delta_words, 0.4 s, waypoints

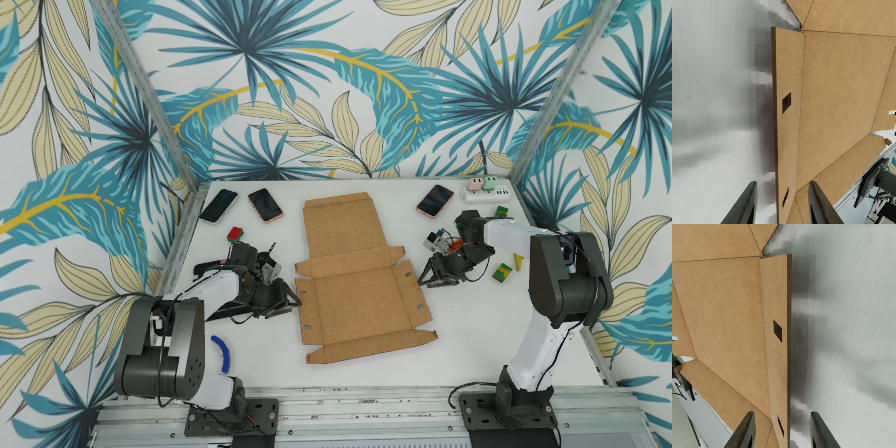R 233 805 437, -63 77 -11, 76 64 14, 34. L -126 804 372, 62 77 12, 76 -64 15, 33. Camera 859, -1 78 62, 100 2 0

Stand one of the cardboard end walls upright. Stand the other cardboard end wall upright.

R left 27 down 18 near 8 tipright 2 open 1 L right 28 down 19 away 2 tipnear 1 tipleft 1 open 1
